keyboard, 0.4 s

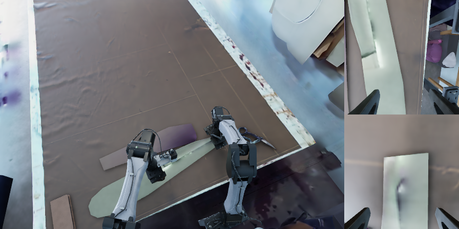R 236 1033 429, 0 100 3, 44 3 -90, 91. L -58 875 212, 32 95 -8, 40 -20 -90, 71. Camera 1063, 0 86 50, 100 0 0

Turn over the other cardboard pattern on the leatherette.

R> a1 f2 s1 L> a1 x1
